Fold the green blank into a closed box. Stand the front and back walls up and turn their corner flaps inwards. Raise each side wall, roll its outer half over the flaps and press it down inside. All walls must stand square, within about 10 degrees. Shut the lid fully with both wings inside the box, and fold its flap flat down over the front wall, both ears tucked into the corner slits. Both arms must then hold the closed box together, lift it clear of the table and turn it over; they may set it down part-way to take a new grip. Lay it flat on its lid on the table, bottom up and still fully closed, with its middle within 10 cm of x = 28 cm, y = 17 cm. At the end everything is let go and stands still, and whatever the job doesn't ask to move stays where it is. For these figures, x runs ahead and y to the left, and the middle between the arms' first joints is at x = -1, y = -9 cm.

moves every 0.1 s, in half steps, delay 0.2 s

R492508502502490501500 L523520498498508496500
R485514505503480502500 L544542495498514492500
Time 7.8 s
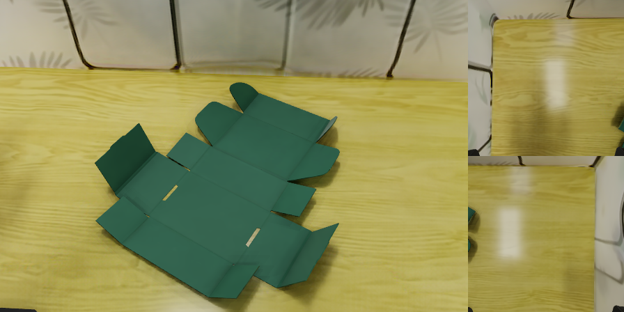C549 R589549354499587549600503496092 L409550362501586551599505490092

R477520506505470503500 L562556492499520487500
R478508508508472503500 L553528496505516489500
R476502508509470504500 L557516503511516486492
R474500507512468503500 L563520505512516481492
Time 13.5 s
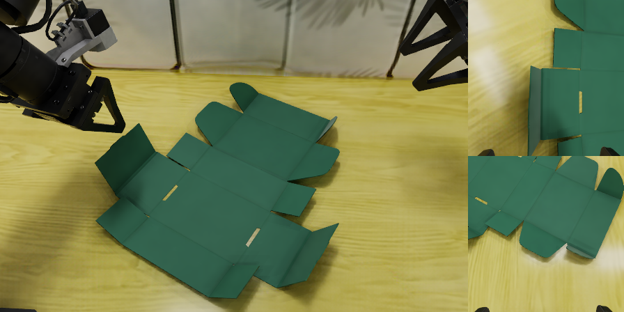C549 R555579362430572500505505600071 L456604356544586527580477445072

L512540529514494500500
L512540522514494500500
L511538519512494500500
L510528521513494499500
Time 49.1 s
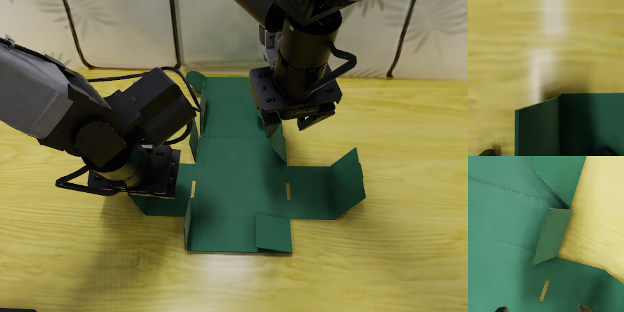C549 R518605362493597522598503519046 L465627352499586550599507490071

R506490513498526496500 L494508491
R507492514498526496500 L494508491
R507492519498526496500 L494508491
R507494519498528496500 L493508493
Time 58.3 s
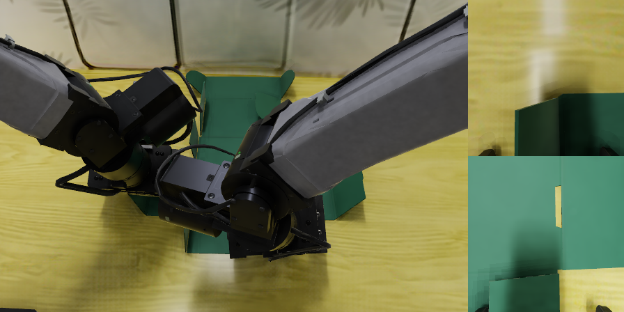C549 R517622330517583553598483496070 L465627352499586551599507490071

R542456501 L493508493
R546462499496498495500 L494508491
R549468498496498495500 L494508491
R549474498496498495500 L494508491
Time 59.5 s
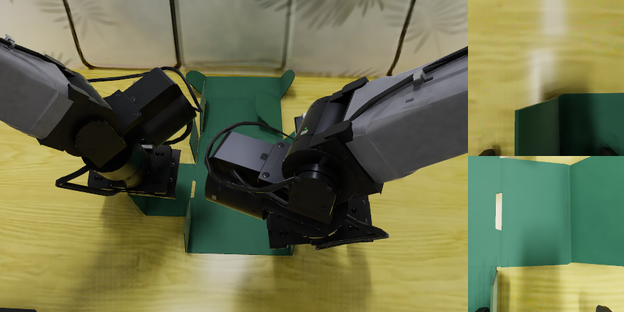C549 R529616330518583552598481496070 L465627352499586551599507490071

R457420486491502518500 L493508493
R467432488490502515500 L493508493
R487454487490502512500 L494508491
R501474484491500506500 L494508491
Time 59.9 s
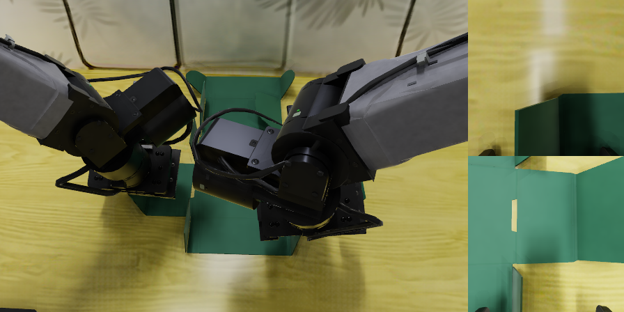C549 R524609330514584552599486496070 L465627352499586551599507490071

R501480487491500506500 L493508493
R498480489493500507500 L493508493
R495480490493500507500 L493508493
R494482494496500507500 L493508493
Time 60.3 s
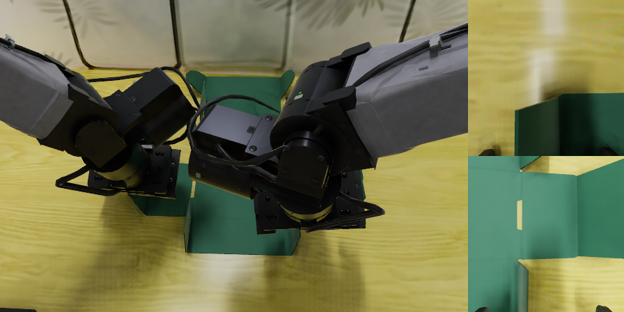C549 R525608329514585550599485496070 L465627352499586551599507490071

R492488497 L494508491
R496494500 L494508491
R497496501 L493508493
L493508493
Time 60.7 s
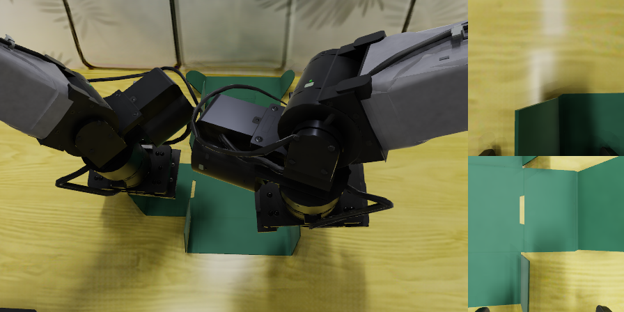C549 R524606328513586549599487497070 L465627352499586551599507490071

R498498503 L494508491
L494508491
L493508493
L493508493
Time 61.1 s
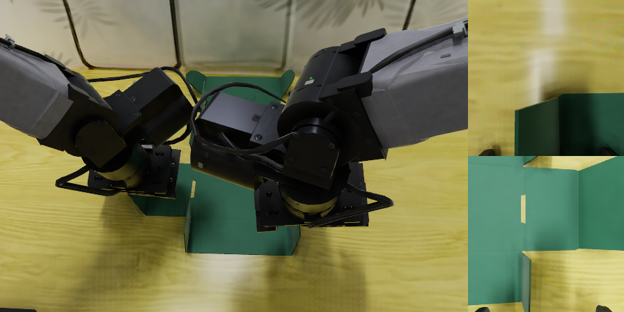C549 R524606328512587549599488497070 L465627352499586551599507490071

R497502498517500504492 L493508493
R493504496533498507492 L493508493
R494508494548496510488 L493508493
R497512501556498510492 L494508491
R495508508561502513488 L494508491
R491502513565502518491 L493508493
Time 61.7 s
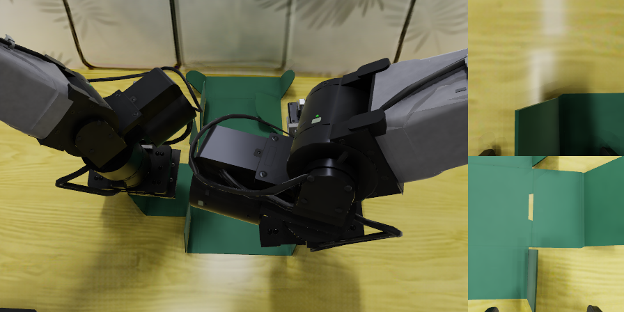C549 R523607324507577563600491499053 L465627352499586551599507490071

R492504512565502518488 L493508493
R495506511566502516492 L493508493
R496518514563504510500 L494508491
R501528517561504506500 L494508491
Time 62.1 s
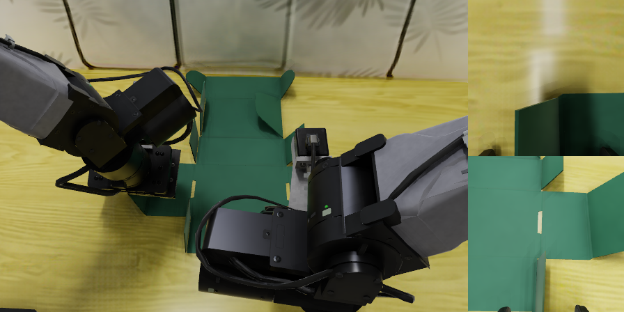C549 R521608322501561580600499500039 L465627352499586551599507490071

R505522518547504504500 L493508493
R506520516543502504500 L493508493
R503516514540500504500 L494508491
R507522512538500500500 L494508491
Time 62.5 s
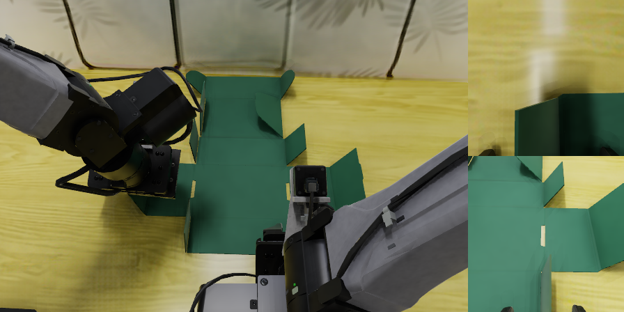C549 R521612323501543590600501498039 L465627352499586551599507490071

R511518509532500499500 L493508493
R512514508524498499491 L493508493
R511514505518498497491 L493508493
R512518503515498495500 L494508491
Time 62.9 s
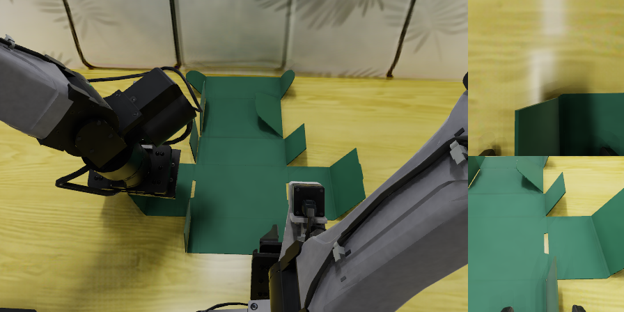C549 R520615324502532595600504497033 L465627352499586551599507490071

R512522503513498491500 L494508491
R512518503512496493500 L493508493
R511512502512496493490 L493508493
R513508501510496492490 L494508491
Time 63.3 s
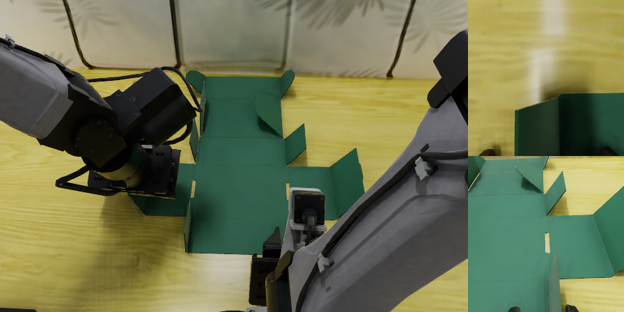C549 R520617324501531595600506497028 L465627352499586551599507490071

R515506503510496488485 L494508491
R516506501510496488489 L494508491
R516506501510496488485 L493508493
R513506501509498489490 L493508493
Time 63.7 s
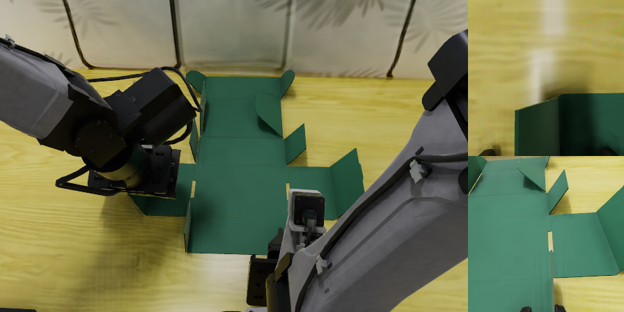C549 R519618324501530595600506497011 L465627352499586551599507490071

R506504502506498494500 L494508491
R503504502 L494508491
R503504502 L494508491
R503504502 L494508491
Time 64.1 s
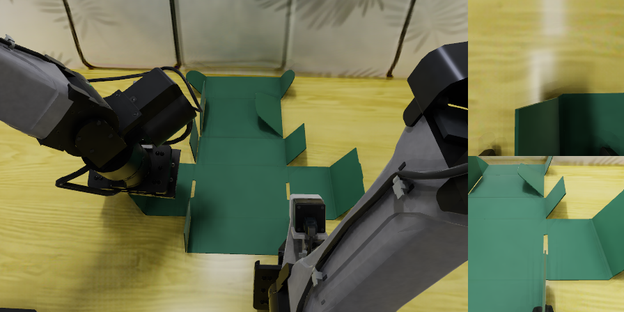C549 R521618324500526597600502499002 L465627352499586551599507490071

R502504501 L494508491
R502504501 L494508491
R502504501 L494508491
R500504500 L494508491
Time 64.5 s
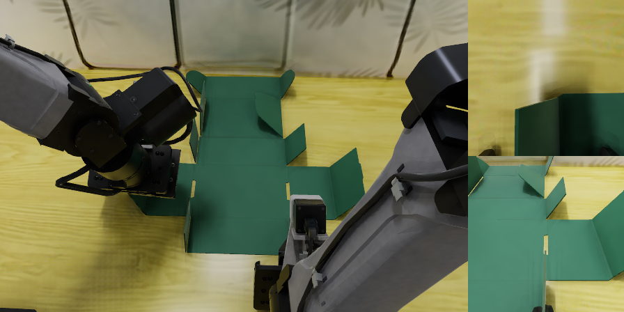C549 R521618324500525597600502499002 L465627352499586551599507490071

R501504498 L494508491
R501504498 L494508491
R500504500 L494508491
R502504501 L494508491
R501504498 L494508491
R501498503481502500500 L494508491
R502494508464502501500 L494508491
R501488513448502503500 L494508491
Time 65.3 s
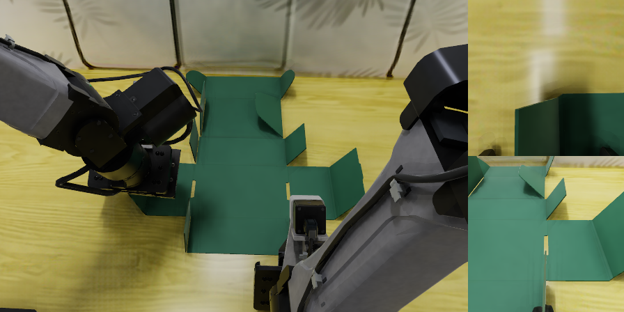C549 R521618324500527596600501500001 L465627352499586551599507490071

R502486516438500503500 L494508491
R499488516440498502500 L494508491
R499490516441498500500 L494508491
R499492516441498500500 L494508491
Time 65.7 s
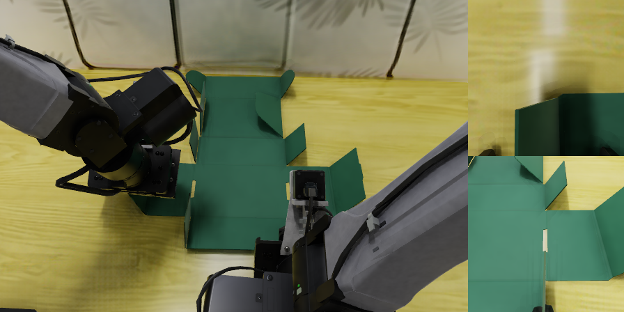C549 R521615327500551586600503498001 L465627352499586551599507490071

R499492513438498500500 L494508491
R500494514437498502500 L494508491495500504500
R500496514436500504500 L494508491495500504500
R500498514436500504500 L494508491
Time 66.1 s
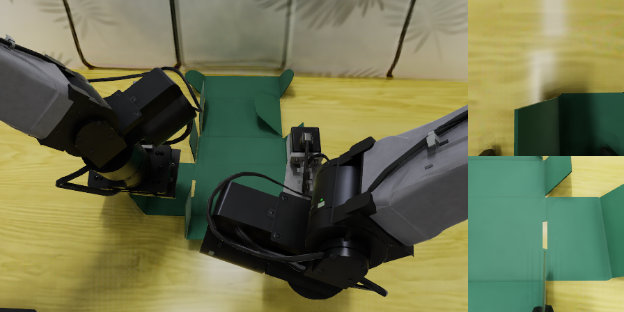C549 R521613332501573568600500498002 L465627352499586551599507490071

R502500511436500504500 L494508491495502504500
R502502511437500505500 L494508491495502504500
R501504510438498503500 L494508491
R502506508440498502500 L494508491
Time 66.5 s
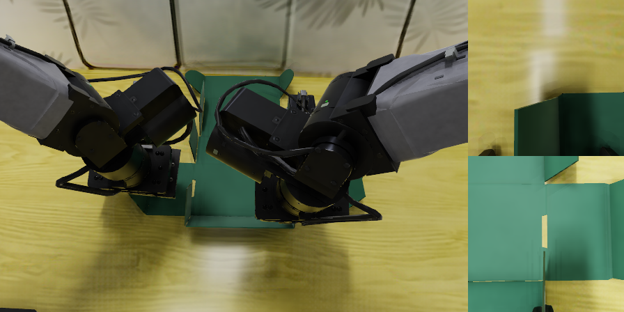C549 R521613336500589546600501496002 L465627352499586551599507490071

R502506508440498502500 L494508491
R503508507440500504500 L494508491
R501510506440500504500 L494508491
R501508498457500503500 L494508491495500504500
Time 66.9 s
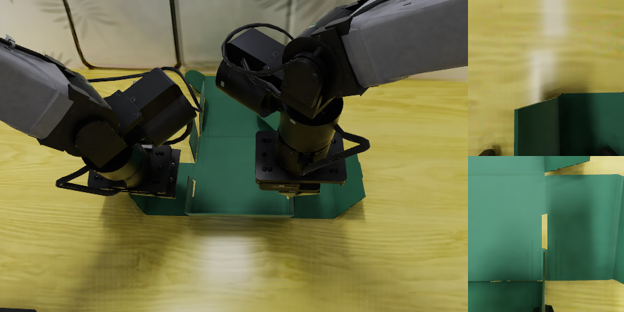C549 R521614340500598519600501496002 L465627352499586551599507490071

R500508496460498503500 L494508491
R500508496463498502500 L494508491495500504500
R498508499460498503500 L494508491495500504500
R498510499459500505500 L494508491495502504500
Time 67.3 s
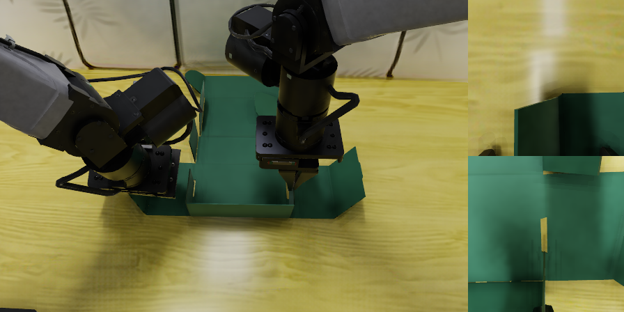C549 R521615343499600499600501495002 L465627352499586551599507490071

R498510499457500503500 L494508491495502504500
R498510499457500503500 L494508491495502504500
R497508493469500504500 L494508491495500504500
R498504489482500503500 L494508491
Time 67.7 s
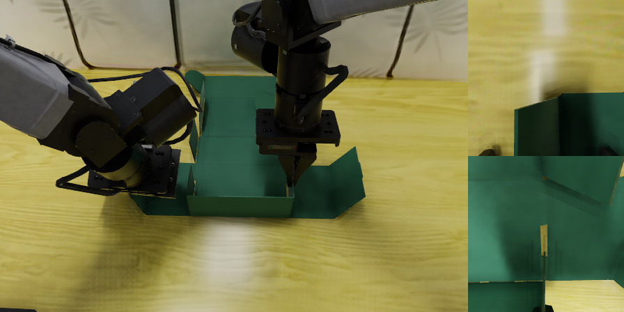C549 R521617346499598480600500494002 L465627352499586551599507490071

R497502486489498502500 L494508491495500504500
R497502486491498503500 L494508491495502504500
R497502486492500502500 L494508491495502504500
R497502486490500501500 L494508491495500504500
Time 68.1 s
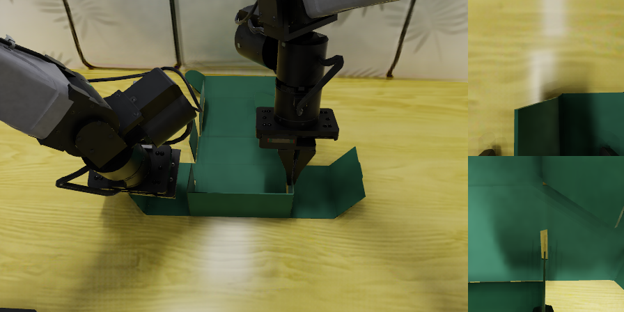C549 R521617346498597476600501495002 L465627352499586551599507490071

R499502487490500501500 L494508491
R500502488493500500500 L494508491
R500502488493502500500 L494508491495502504500
R500502488493502500500 L494508491495502504500
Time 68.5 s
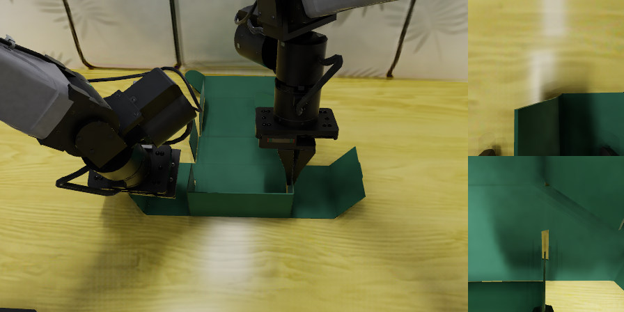C549 R521617346498597476600501495002 L465627352499586551599507490071

R500502488493502500500 L494508491
R500502488493502500500 L494508491
R500502488493502500500 L494508491
R500502488493502500514 L494508491
R501502491493502500512 L494508491495500504500
R500500493493502500522 L494508491495500504500
R498486499498502503513 L494508491495500504500
R498442506512502503515 L494508491
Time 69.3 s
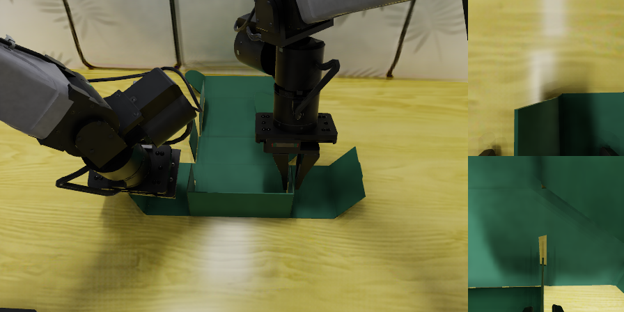C549 R521620345499596472600499495019 L465627352499586551599507490071

R500406514522502502508 L494508491495502504500
R502404542537502502513 L494508491
R504406572553502503509 L494508491495502504500
R509424586558502502513 L494508491495500504500
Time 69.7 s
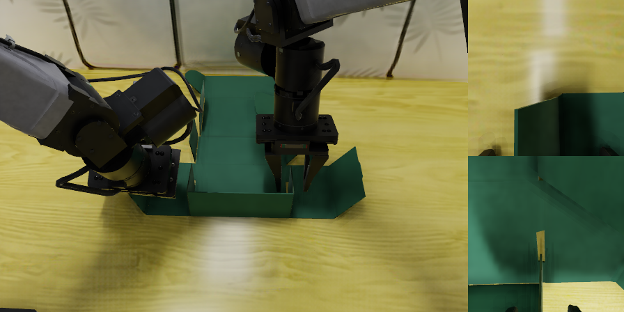C549 R522615347499597477600500495040 L465627352499586551599507490071

R508442588557504501509 L494508491
R503448588553504503505 L494508491
R501450572544504505500 L494508491495502504500
R503448566542504505509 L494508491495502504500
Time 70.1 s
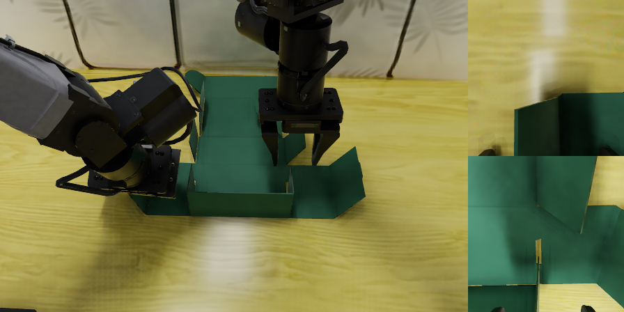C549 R523612354501600492600499497051 L465627352499586551599507490071

R502446563541504507509 L494508491495500504500
R502448560539504506505 L494508491495500504500
R502448556537504505500 L494508491
R504450553534502506500 L494508491495502504500
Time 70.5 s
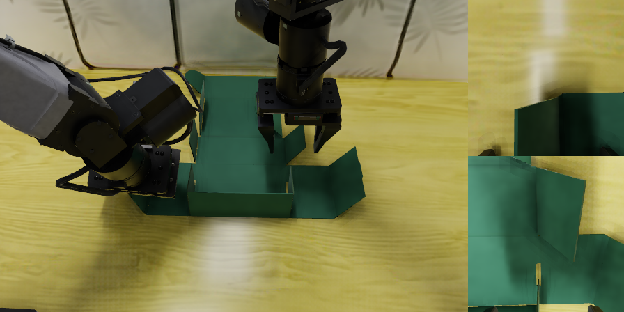C549 R523611359501600501600499496060 L465627352499586551599507490071

R504450550534502506500 L494508491495502504500
R505450548534502506500 L494508491
R504448545534502506500 L494508491495500504500
R503448543530502505500 L494508491495500504500
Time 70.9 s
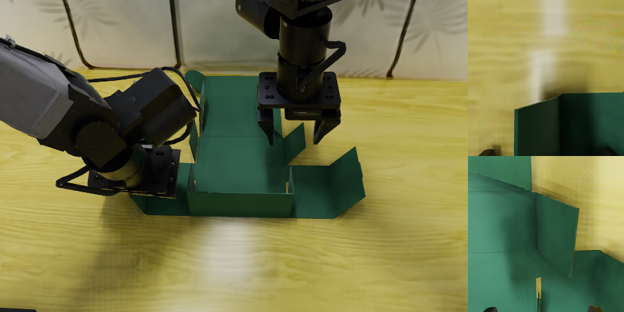C549 R523611361502600506600499496060 L465627352499586551599507490071

R502448537527502506500 L494508491
R502450534525502506500 L494508491
R500450533525502506500 L494508491495502504500
R501450532523502508500 L494508491495502504500
